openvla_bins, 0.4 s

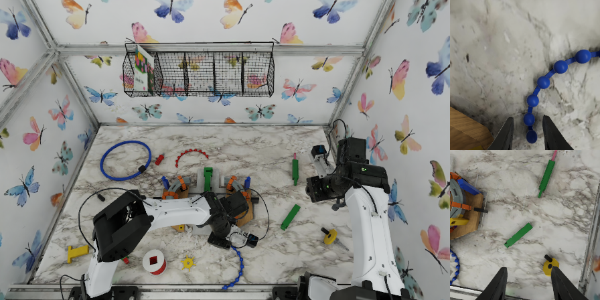R 273 117 742, -8 25 97, 98 -14 12, 51. L 11 316 852, 23 69 68, -39 71 -59, 33. Camera 883, 0 -63 -78

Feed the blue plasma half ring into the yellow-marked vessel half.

128 128 128 128 128 128 139 128 128 128 128 128 128 88
